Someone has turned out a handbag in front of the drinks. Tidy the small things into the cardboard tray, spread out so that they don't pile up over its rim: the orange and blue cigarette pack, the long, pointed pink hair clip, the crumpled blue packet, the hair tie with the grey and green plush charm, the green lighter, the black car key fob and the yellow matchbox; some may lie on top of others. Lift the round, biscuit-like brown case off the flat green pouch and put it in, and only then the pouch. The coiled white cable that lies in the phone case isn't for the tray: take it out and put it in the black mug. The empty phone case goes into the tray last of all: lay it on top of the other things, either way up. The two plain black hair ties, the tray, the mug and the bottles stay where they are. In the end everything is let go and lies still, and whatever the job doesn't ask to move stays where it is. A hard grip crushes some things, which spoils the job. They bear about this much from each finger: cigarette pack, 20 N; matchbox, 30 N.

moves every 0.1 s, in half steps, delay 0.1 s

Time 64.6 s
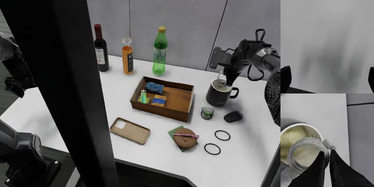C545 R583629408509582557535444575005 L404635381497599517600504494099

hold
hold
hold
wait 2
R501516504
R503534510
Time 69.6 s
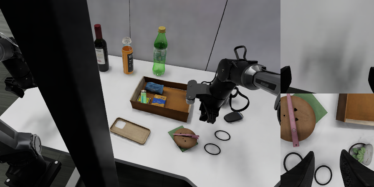C545 R552640362489598515524488596031 L404635381497599517600504494099

R472510460487496506500
R475510464489496505500
R478508467489496505500
R481504472491496505500
R484502475493496504500
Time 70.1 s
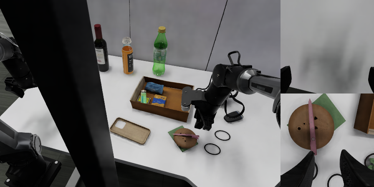C545 R547643357486599509521494598031 L404635381497599517600504494099

R485502477493498504500
R485502477493498504500
R485502477493498504500
R488502479494498502500
R489498484
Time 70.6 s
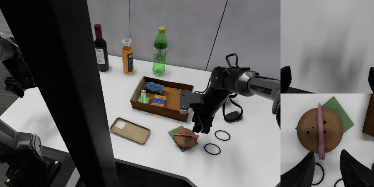C545 R545644354485599506520497598031 L404635381497599517600504494099

R493496490
R495496491
R498496492
R498496492
R498496492
R496498495
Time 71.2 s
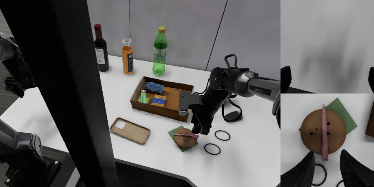C545 R545644353485599505519498598031 L404635381497599517600504494099

R497498497
hold
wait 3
R494522502498500501500
R490546503
R488560501
